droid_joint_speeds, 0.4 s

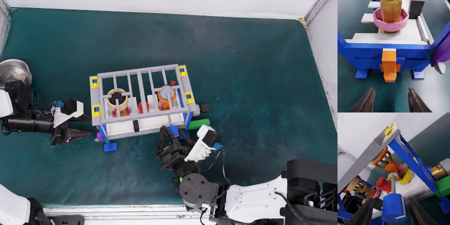R joints 76 98 22 67 58 52, 223 -19 131, 95 29 -9, 14 -68 -72, 54. L joints 13 103 48 -42 58 98, 273 221 52, 13 -85 -51, -99 -16 1, 44. Camera -14 21 724, 44 -5 -90, -2 -100 5

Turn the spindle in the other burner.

[0.14, -0.10, -0.07, -0.08, 0.14, 0.05, 0.41, 0.00, 0.00, 0.00, 0.00, 0.00, 0.00, 0.51]
